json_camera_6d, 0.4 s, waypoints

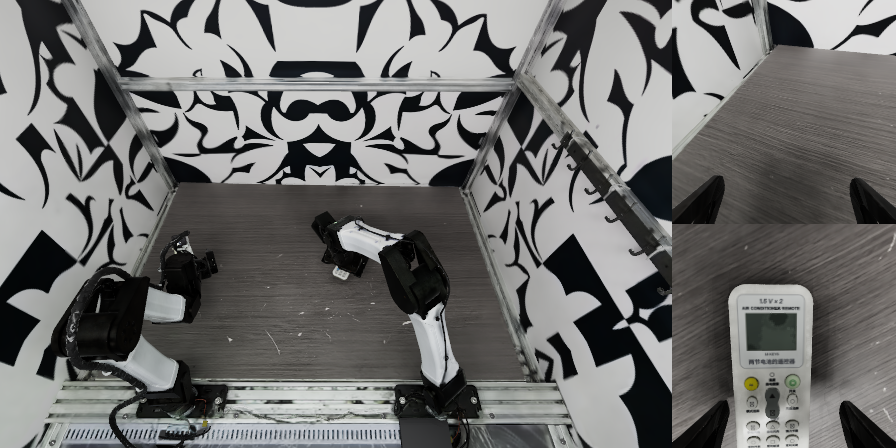R 36 130 978, 16 42 89, 90 32 -31, 79. L -435 98 934, -35 -42 83, 93 -22 28, 95. Camera 871, 1 -62 -78
{"right": {"position": [0.036, 0.130, 0.978], "rotation": [0.415, -0.849, 0.327, 0.896, 0.320, -0.307], "gripper": 0.079}, "left": {"position": [-0.435, 0.098, 0.934], "rotation": [-0.069, -0.878, -0.474, 0.933, -0.224, 0.280], "gripper": 0.095}}

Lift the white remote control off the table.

{"right": {"position": [0.031, 0.130, 0.992], "rotation": [0.420, -0.854, 0.308, 0.900, 0.347, -0.264], "gripper": 0.078}, "left": {"position": [-0.435, 0.098, 0.934], "rotation": [-0.069, -0.878, -0.474, 0.933, -0.224, 0.280], "gripper": 0.095}}
